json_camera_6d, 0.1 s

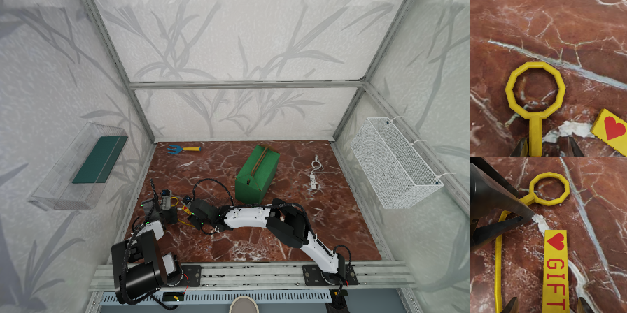R -194 266 891, -62 13 77, 55 -63 55, 46. L -298 255 917, 3 -3 100, 100 -3 -3, 32. Camera 882, -1 -65 -76
{"right": {"position": [-0.194, 0.266, 0.891], "rotation": [-0.556, -0.769, -0.315, 0.554, -0.625, 0.549], "gripper": 0.046}, "left": {"position": [-0.298, 0.255, 0.917], "rotation": [-0.034, -0.999, -0.030, 0.999, -0.033, -0.030], "gripper": 0.032}}

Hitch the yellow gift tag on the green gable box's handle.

{"right": {"position": [-0.189, 0.274, 0.904], "rotation": [-0.560, -0.767, -0.315, 0.562, -0.630, 0.536], "gripper": 0.047}, "left": {"position": [-0.308, 0.250, 0.924], "rotation": [-0.030, -0.997, -0.065, 0.999, -0.032, 0.024], "gripper": 0.033}}
